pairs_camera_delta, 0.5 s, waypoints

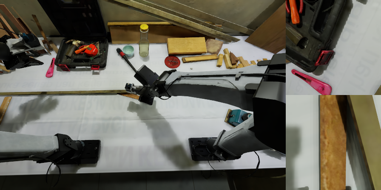R -1 15 552, -32 25 91, 26 -90 34, 40. L -456 -155 419, 12 -10 99, 40 92 5, 35. Camera 539, 0 -36 -93

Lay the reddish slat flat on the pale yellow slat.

R: position x=+1 y=+3 z=+7 rotation rx=-0.5 ry=+0.6 rz=+0.2 grip=+1 | L: position x=+0 y=+0 z=+0 grip=+1
